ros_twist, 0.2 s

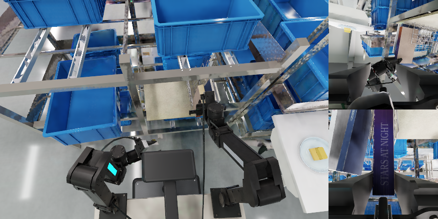R 441 -196 164, 85 6 -53, -7 100 0, 28. L 238 45 114, 36 -92 -17, 91 39 -14, 46. Camera 71 20 979, 38 -2 -92, -5 -100 0

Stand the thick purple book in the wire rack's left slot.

right_twist: {linear: {x: 0.043, y: 0.004, z: -0.014}, angular: {x: 0.00, y: 0.00, z: 0.00}}
right_gripper: {position: 0.000}
left_twist: {linear: {x: 0.000, y: 0.000, z: 0.000}, angular: {x: 0.00, y: 0.00, z: 0.00}}
left_gripper: {position: 0.047}
